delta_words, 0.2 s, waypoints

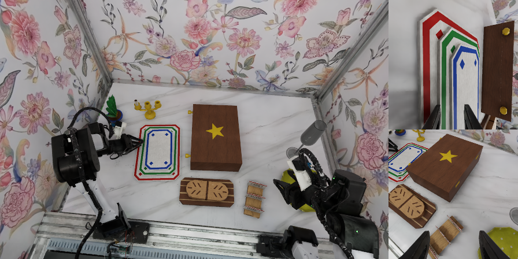R 295 659 246, -40 58 71, 87 -1 50, 56. L -234 866 486, 75 50 43, 54 -84 3, 27. Camera 899, 1 84 54, 100 -2 0

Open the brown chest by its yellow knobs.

R open 1 L right 7 up 23 near 7 tipaway 2 cw 3 tipleft 1 open 1
